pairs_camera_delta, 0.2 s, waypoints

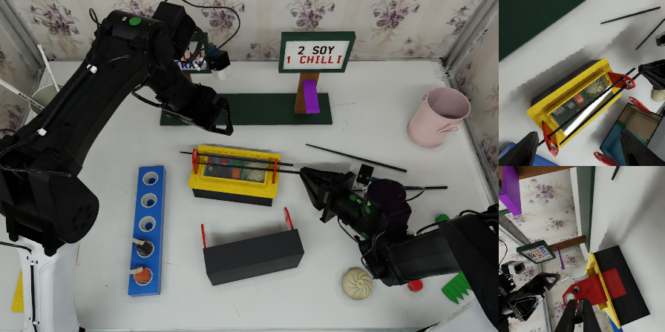R 119 17 711, -63 -54 56, -4 74 68, 6. L -72 -82 677, 48 44 76, 72 30 -63, 80. Camera 717, 0 -49 -87

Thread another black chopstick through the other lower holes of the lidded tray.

R: position x=-1 y=-1 z=+1 rotation rx=+0.0 ry=+0.0 rz=+0.1 grip=-6 | L: position x=+0 y=+0 z=+0 rotation rx=+0.0 ry=+0.0 rz=-0.1 grip=+1
